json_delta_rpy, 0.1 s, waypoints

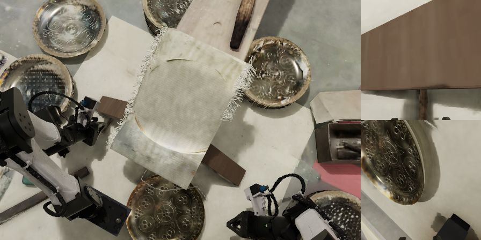R 135 -180 132, -34 57 -75, 13 -76 -64, 22. L 218 341 55, 62 -16 -76, -4 -98 18, 34. Camera 155 2 1039, 20 10 -98, 47 -88 0

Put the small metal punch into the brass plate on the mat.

{"right": {"position": {"x": 4.4, "y": -13.1, "z": 2.8}, "rotation": {"roll": -3.4, "pitch": -1.4, "yaw": 1.7}, "grip": 0.24}, "left": {"position": {"x": -0.2, "y": 0.1, "z": 0.6}, "rotation": {"roll": -0.6, "pitch": 0.0, "yaw": -0.3}, "grip": 0.37}}
